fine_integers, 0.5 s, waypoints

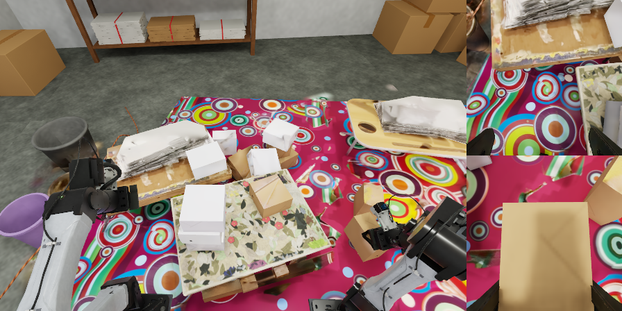R 261 -486 198, 53 17 -83, 29 -96 -1, 70. L 243 364 424, 55 13 -82, 22 -98 0, 92. Camera -128 1 1026, 68 3 -73, 3 -100 -2
26063,-48605,19769,-28900,-4221,-8662,7016,24309,36380,42416,-29198,-3256,-9048,9191

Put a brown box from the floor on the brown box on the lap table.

33633,-37943,32552,-23965,-1172,-6700,6872,24293,36376,42414,-29204,-3253,-9035,9220
